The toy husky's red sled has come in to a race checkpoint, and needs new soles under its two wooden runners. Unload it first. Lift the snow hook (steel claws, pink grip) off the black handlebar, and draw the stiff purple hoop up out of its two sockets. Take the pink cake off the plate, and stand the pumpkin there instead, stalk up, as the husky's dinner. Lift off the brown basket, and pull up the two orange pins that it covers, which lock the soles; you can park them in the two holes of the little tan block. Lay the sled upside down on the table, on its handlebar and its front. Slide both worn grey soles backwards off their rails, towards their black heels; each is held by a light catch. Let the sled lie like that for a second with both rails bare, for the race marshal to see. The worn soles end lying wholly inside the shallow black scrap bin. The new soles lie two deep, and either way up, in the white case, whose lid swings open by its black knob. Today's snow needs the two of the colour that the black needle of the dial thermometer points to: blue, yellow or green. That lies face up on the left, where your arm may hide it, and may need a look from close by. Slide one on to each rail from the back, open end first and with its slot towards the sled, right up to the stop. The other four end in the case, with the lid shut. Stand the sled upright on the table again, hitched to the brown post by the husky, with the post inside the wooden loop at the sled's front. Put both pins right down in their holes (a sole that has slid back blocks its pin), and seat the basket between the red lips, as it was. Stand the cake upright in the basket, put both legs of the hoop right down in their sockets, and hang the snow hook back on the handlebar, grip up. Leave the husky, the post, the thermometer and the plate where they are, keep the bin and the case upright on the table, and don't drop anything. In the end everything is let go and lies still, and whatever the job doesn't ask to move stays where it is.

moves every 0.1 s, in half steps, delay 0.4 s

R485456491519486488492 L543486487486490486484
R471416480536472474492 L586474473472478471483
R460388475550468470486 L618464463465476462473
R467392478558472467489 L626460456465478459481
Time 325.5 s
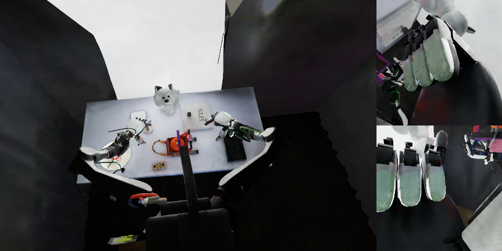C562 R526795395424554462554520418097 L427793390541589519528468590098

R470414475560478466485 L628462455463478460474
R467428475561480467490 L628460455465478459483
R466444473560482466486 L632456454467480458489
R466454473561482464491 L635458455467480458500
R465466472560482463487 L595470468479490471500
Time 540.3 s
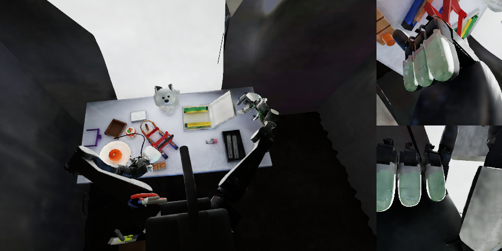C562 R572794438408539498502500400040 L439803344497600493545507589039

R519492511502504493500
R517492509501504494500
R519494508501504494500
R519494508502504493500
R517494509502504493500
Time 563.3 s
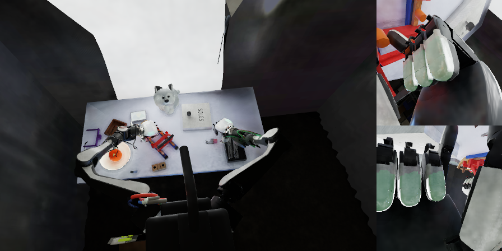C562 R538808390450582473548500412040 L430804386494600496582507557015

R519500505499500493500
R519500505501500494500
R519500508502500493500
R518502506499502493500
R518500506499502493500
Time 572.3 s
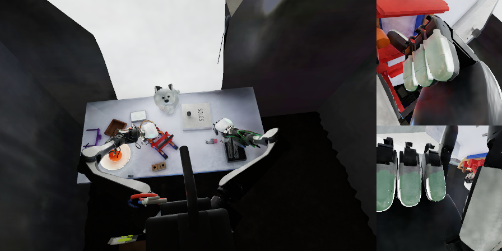C562 R538808391450582473547500412040 L430812386494600495581507558015

R518500506501500494500
R521500507501500492500
R519500505499500493500
R518500506499500493500
R519502508502500493500
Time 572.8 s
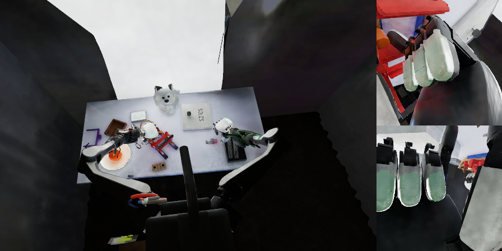C562 R539808391450582473547500412040 L430812386494600495581507558015

R518500506502502493500
R519500505499502493500
R519500505499500493500
R519500505501500494500
R519502505501500494500
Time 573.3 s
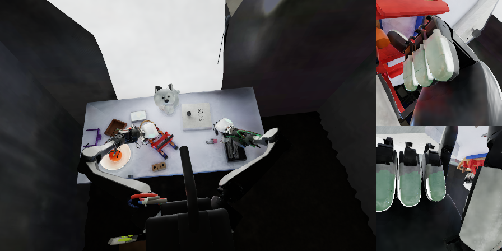C562 R539808391450582473547500412040 L430812386494600495581507558015

R518502506499500493500
R518502506501500492500
R518500506501500492500
R518500506501502494500
R518500506501502494500
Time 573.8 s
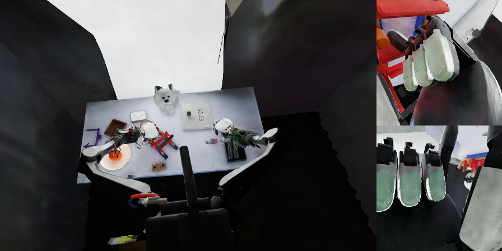C562 R538808390449582473547500412040 L430812386494600495581507558015

R519500505499500493500
R519500505499500493500
R521500507501500492500
R519500508502500493500
R518500506501500494500
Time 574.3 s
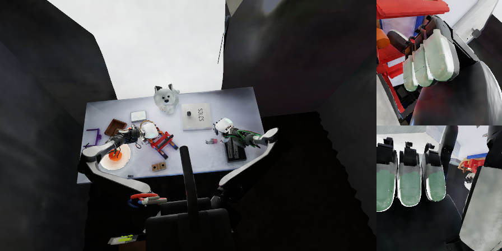C562 R539808391450582473547500412040 L430812386494600495581507558015

R518500506499502493500 L500500500500502500524
R519500505499502493500 L500500500500502500524
R519500505499500493500 L502500499500500500519
R521500507502500493500 L500498500500500500511
R519502508502500493500 L498496501500500500507
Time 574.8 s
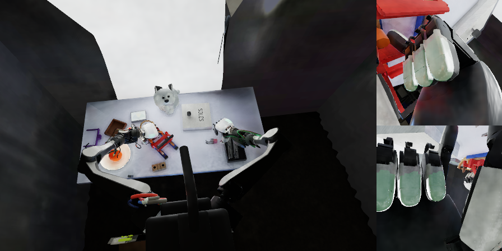C562 R538808390450582473548500412040 L430812386494600495581507558015

R518502506499500493500 L498494501500500497505
R519500505499500493500 L501494502500500497505
R519500505501500492500 L501494502
R521500507501502492500 L501494502
R518500506501502494500 L500464503
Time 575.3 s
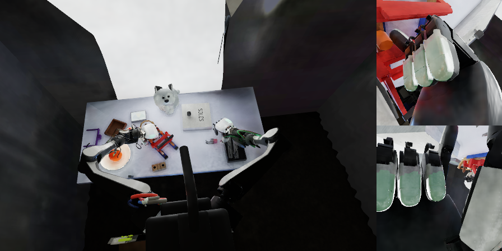C562 R538808391449582473548500412040 L430814385493600495581509558027

R518500506501502494500 L501434504
R519500505499500493500 L480420516506482498500
R518500506499500493500 L455426520507466499500
R519500508502500493500 L425438521506446501500
R519500508502500493500 L410442525506438501500
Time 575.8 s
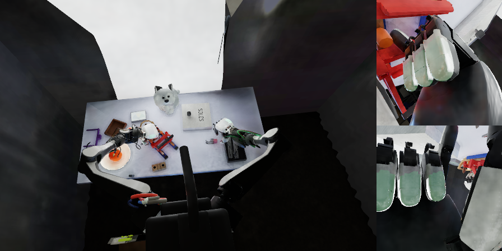C562 R539808391450582473547500412040 L430811385492599493581510557028

R519502505499500493500 L400448525504430499500
R519500505499500493500 L394454527506426501500
R519500505501502492500 L394464527503422498500
R518500506502502493500 L396472526502422496500
R518500506 L397482528503424495500
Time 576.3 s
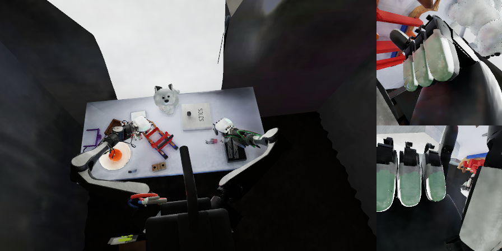C562 R538808391450582473547500412040 L418798390495600494556508583028

R518500504499500493500 L395488532505424496500
R519500505499500493500 L392498532504426502500
R518500506501500494500 L400508531503424498500
R518500506501500494500 L406520533503424498500
R519502505499500493500 L406526533503426500500
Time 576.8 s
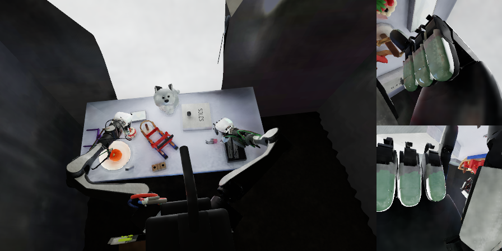C562 R539808391450583474547500412040 L398793395503600493501507600028

R519502505501500492500 L411536532504426505500
R518500506501500492500 L416542533503426508500
R518500506501500494500 L424552532503428513500
R519500505501502494500 L430560535505428516500
R519500505499502493500 L466544524503458510500
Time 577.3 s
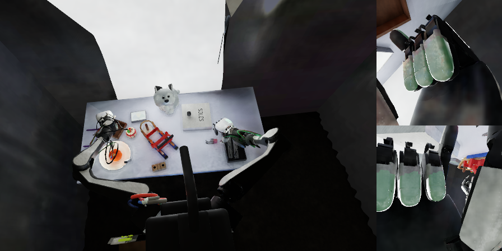C562 R538808391450582473547500412040 L370796402504600499435504576028

R519500505499500493500 L500524516501486502500
R519500508501500492500 L511508511
R521502507501500492500 L503498508
R518500506501500494500 L497494505
R518500506501500494500 L495494504
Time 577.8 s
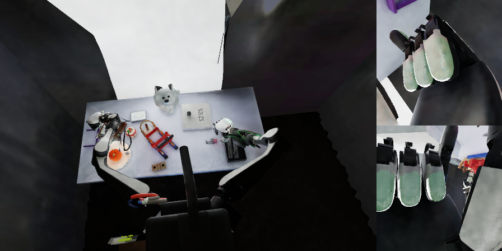C562 R539808391449582474547501412040 L352805406493600501406493535028

R521500507501500492500 L495494504
R519500505499502493500 L495494504
R518500506501502494500 L497494505
R518500506501500494500 L497494505
R519500505501500492500 L498494504
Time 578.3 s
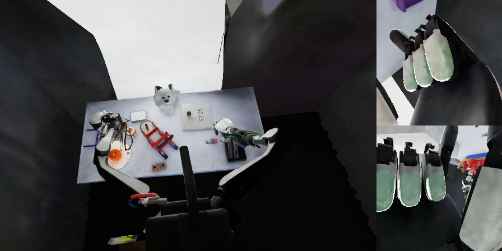C562 R538808390450582473547500412040 L355807407495600501406495535028

R519500505501500492500 L498494504
R518500506501500494500 L498494504
R519500508501500494500 L498494504
R521502507501500492500 L498494504
R519502505501502492500 L497496502
R519500505499502493500 L497496502
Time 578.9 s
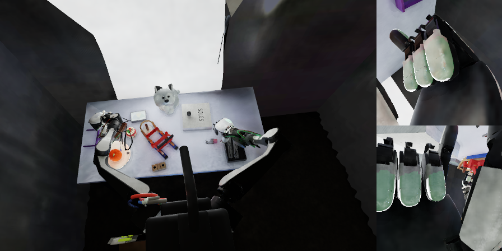C562 R539808391450582473547500412040 L355807407494600501406495535028

R518500506501500494500 L498496504
R518500506501500494500 L498496504
R518500506499500493500 L500498503
R519502505499500493500
R521500507501500492500
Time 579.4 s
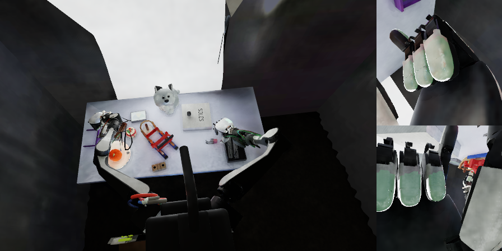C562 R539808391449582473547500412040 L354806408495600501406495534028

R519500505501500492500 L500496503
R519500505501502494500 L498496504
R519500508501502494500 L497498502
R519502508501500492500
R519502505501500492500
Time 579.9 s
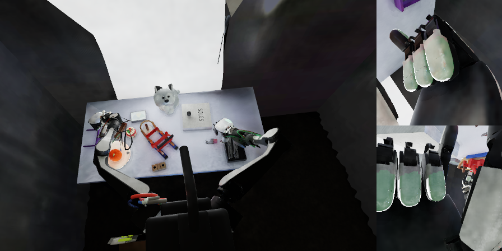C562 R538808390450582473548500412040 L355806408495600501406495534028

R519500505499500493500
R519500505501500494500
R519500508502500493500
R518502506499502493500
R519500505499502493500
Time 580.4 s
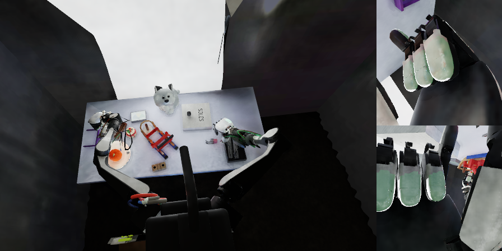C562 R539808391450582473547500412040 L355806408495600501406495534028

R519500505499500493500
R519500505499500493500
R518500506502500493500
R518500506502500493500
R518500506499502493500
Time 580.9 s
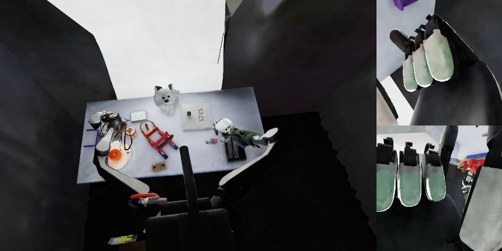C562 R539808391450582473547500412040 L354806408495600501406495535028

R518500506499502493500
R518500506501500494500
R518500506502500493500
R521502507501500492500
R519500505499502493500
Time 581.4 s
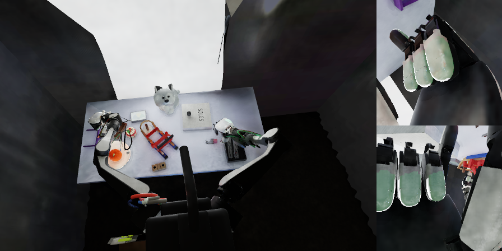C562 R539808391450582473547500412040 L354806408495600501406495535029

R519500505501500494500
R518500506501500494500
R519502508501500492500
R519502505499500493500
R519500505499500493500
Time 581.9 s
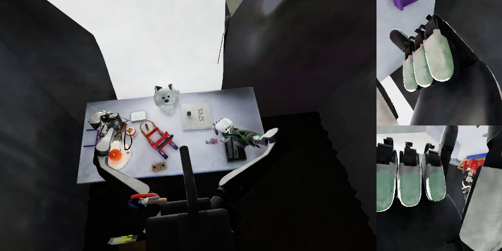C562 R539808391450582473547500412040 L354806408495600501406495535029

R519500505501500492500
R519500508502502493500
R518500506501502494500
R518500506499500493500
R519500505499500493500
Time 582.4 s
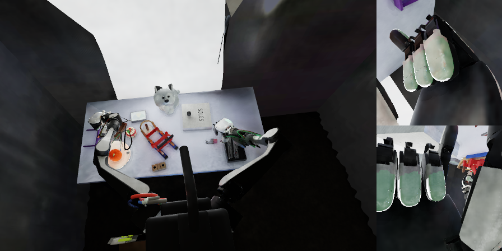C562 R538808390450582473548500412040 L354806408495600501406495535029

R519500505502500493500
R518500506502500493500
R518500506499502493500
R519502505499502493500
R521502507499500493500
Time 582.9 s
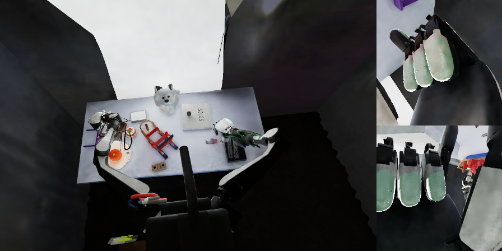C562 R539808390450582473547500412040 L354806408495600501406495535029

R518500506501500494500
R518500506502500493500
R519500505501500492500
R518500506499500493500
R519500508499502493500
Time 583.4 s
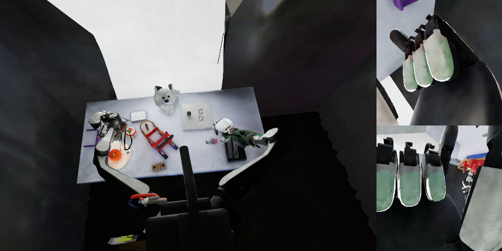C562 R539808391450582473547500412040 L354806408495600501406495535029

R521500507501502494500
R518500506501500494500
R519500505501500492500
R519500505501500492500
R518500506501500494500
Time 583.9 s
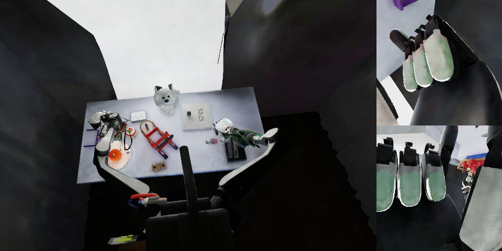C562 R539808391450582473547500412040 L354806408495600501406495535029

R519500508501500494500
R521502507501500492500
R519502505501502492500
R519500505499502493500
R518500506
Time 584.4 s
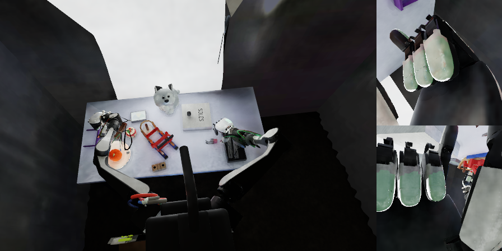C562 R538808391449582473547500412040 L354806408495600501406495535029

R518500506501500494500
R519500505502500493500
R519500505501500492500
R519500505499500493500
R518500506499500493500
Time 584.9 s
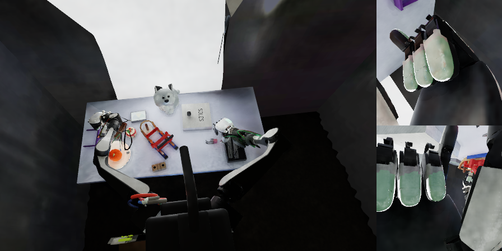C562 R539808391450582473547500412040 L354806408495600501406495535029

R521502507501500492500
R521502507502500493500
R518500506501502494500
R518500506499502493500
R519500505499500493500
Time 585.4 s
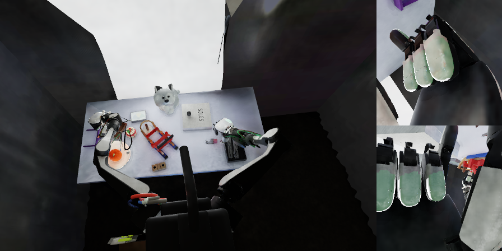C562 R538808391450582473547500412040 L354806408495600501406495535029

R519500505499500493500
R519500508502500493500
R518500506502500493500
R519500505499500493500
R519500505499502493500
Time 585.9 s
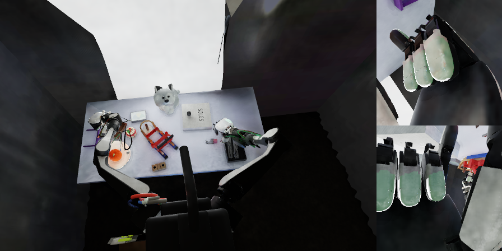C562 R539808390450582473547500412040 L354806408495600501406495535029

R519500508502502493500
R519500508501500494500
R519502505499500493500
R519502505501500492500
R518500506501500492500
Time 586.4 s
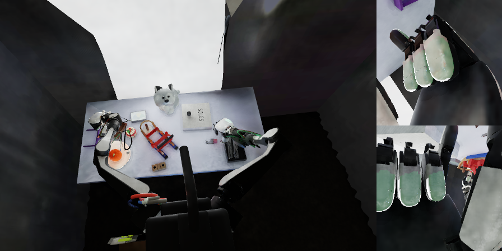C562 R538808390450582473547500412040 L354806408495600501406495535029

R518500506501500494500
R521500507501500494500
R521500507501500492500
R519502505501502492500
R518500506499502493500
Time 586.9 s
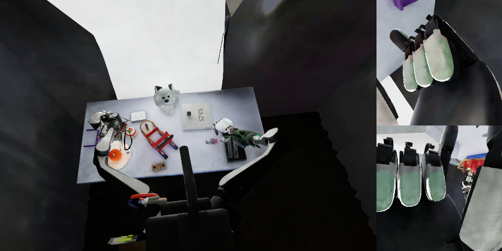C562 R539808391450582473547500412040 L354806408495600501406495535029

R518500506499500493500
R519502505499500493500
R518500506501500494500
R519500505501500494500
R519500505502500493500
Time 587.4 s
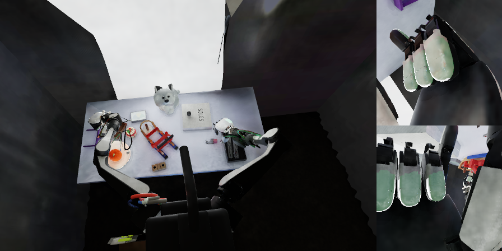C562 R539808391450582473547500412040 L354806408495600501406495535029

R518500506501502492500
R519502505499502493500
R519500505499500493500
R518500506501500494500
R518500506501500494500
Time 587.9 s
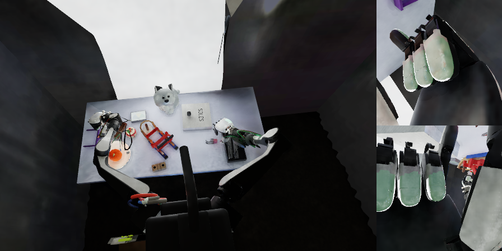C562 R538808391450582473548500412040 L354806408495600501406495535029

R519500505499500493500
R519500508501500492500
R519500508502502493500
R518500506501502494500
R519500505499500493500
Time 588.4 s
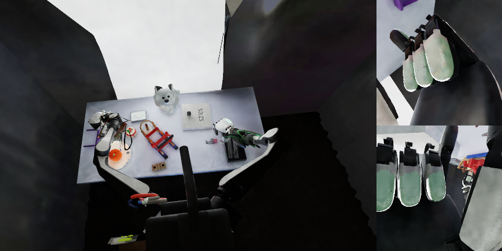C562 R538808390449582473547500412040 L354806408495600501406495535029

R519500505501500492500
R519502505501500492500
R518500506501502494500
R518500506501500494500
R518500506499500493500
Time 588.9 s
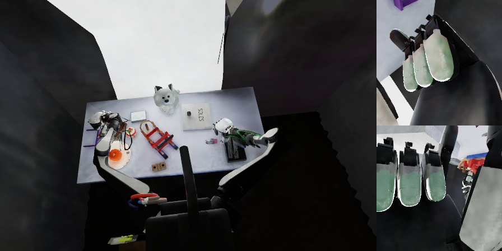C562 R538808391449582473547500412040 L354806408495600501406495535029

R519500505499500493500
R521500507501500494500
R521500507502500493500
R518502506501500492500
R519502505501502492500
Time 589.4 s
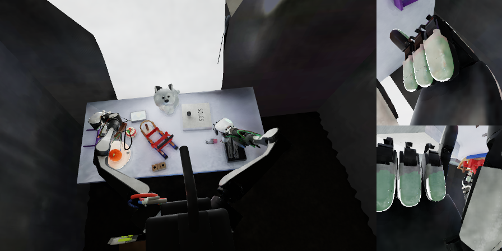C562 R538808391450582473547500412040 L354806408495600501406495535029

R518500506499502493500
R519500505501502494500
R521500507499500493500
R519500505499500493500
R518500506501500492500
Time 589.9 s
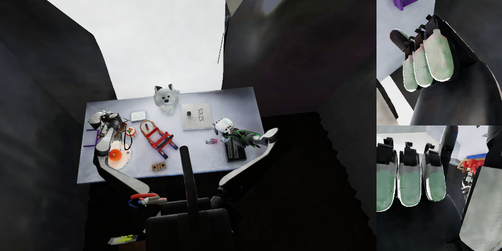C562 R539808391450582474547500412040 L354806408495600501406495535029

R518500506502500493500
R518500506501500494500
R521500507501502494500
R519500508499502493500
R518502506499500493500
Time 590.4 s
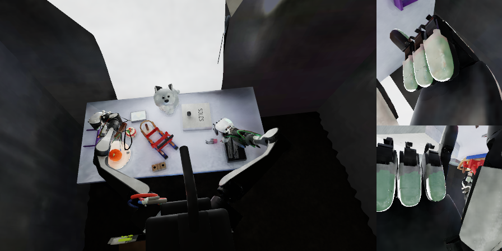C562 R539808391450582473547500412040 L354806408495600501406495535029

R519502505501500492500
R519500505502500493500
R518500506501500494500
R518500506501500494500
R519500505501500492500
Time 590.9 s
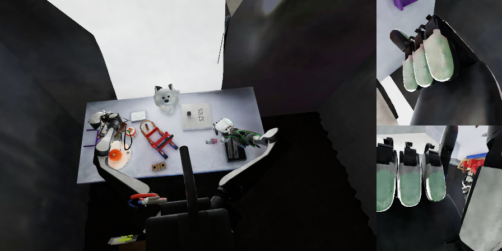C562 R539808390450582473547500412040 L354806408495600501406495535029

R519500505499500493500
R518500506499502493500
R519502508501502492500
R519502505499500493500
R518500506
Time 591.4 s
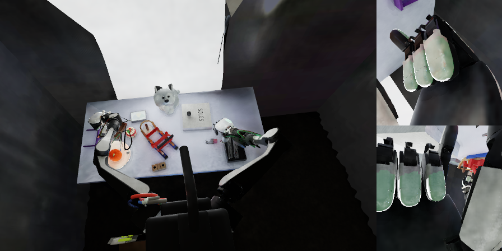C562 R538808391450582473548500412040 L354806408495600501406495535029

R519500508502500493500
R519500508502502493500
R519500505501502494500
R518500506499500493500
R519500505501500492500
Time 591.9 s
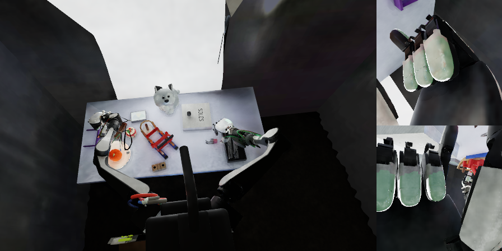C562 R538808390450582472548500412040 L354806408495600501406495535029

R518500506502500493500
R518500506501500494500
R518500506499500493500
R519500505499500493500
R519500505501502494500
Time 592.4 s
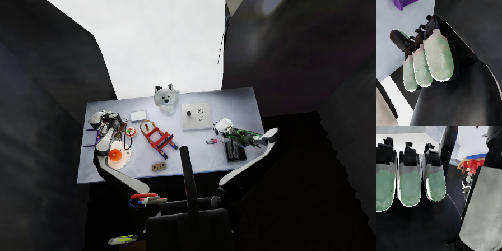C562 R539808391450582473547500412040 L354806408495600501406495535029

R519500505502502493500
R518500506501500492500
R519502505499500493500
R518500506499500493500
R518500506499500493500
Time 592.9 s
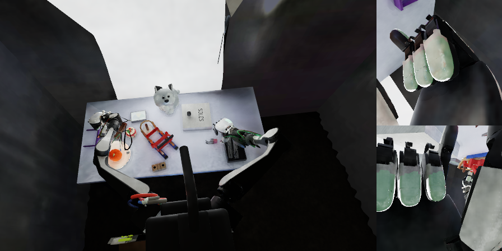C562 R539808391449582473547500412040 L354806408495600501406495535029

R519500505501500494500
R519500508502500493500
R519500508502502493500
R519502505499502493500
R519500505499500493500
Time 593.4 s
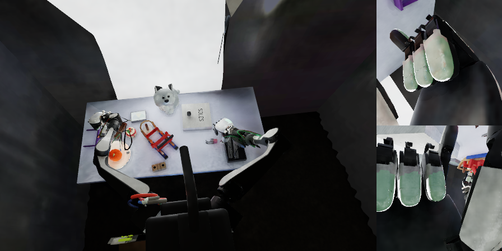C562 R538808390450582473547500412040 L354806408495600501406495535029

R519500505499500493500
R518500506502500493500
R519502505501500494500
R519500505499500493500
R521502507501500492500 L502522499
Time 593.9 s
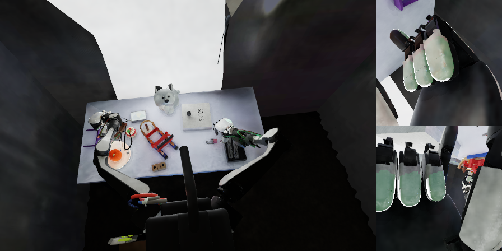C562 R538808391449582473547500412040 L354806408495600501406495535029

R519500508501502492500 L503544500
R518500506499502493500 L503558498
R518500506501500494500 L512566503
R518500506501500494500 L514546502
R519502505499500493500 L510522500
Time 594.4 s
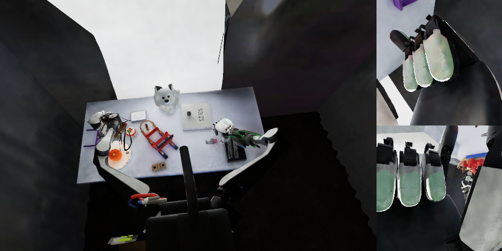C562 R539808390450582473548500412040 L353807408495600503406494534029

R519500505499500493500 L506508501498502501469
R519500505501500492500 L500502500498500501469
R521500507502502493500 L500502500500500500482
R519502505501502494500
R518502506499500493500
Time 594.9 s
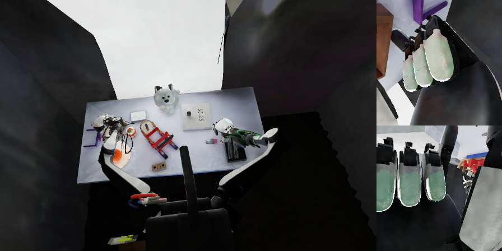C562 R538808390449582473547500412040 L355817408495600502406495535029

R519502505501500492500
R518500506501500492500
R518500506499500493500
R518500506501500494500 L502466499
R518500506501500494500 L500434500
